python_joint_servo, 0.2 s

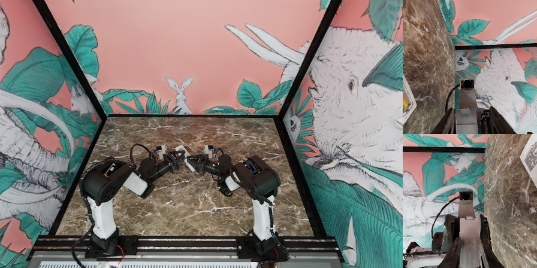R joints 28 116 38 77 -40 90, 346 3 121, 37 93 -1, -1 0 -100, 24. L joints -33 112 32 81 22 -90, 366 32 128, 63 -77 0, 0 0 100, 43. Camera -119 -57 880, 63 0 -77, 1 -100 0
right.servo_j([0.492, 2.017, 0.668, 1.347, -0.706, 1.568])
right.gripper.move(0.024)
left.servo_j([-0.568, 1.963, 0.562, 1.407, 0.383, -1.566])
left.gripper.move(0.043)

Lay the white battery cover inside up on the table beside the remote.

right.gripper.move(0.019)
left.servo_j([-0.567, 1.985, 0.571, 1.393, 0.392, -1.559])
left.gripper.move(0.042)
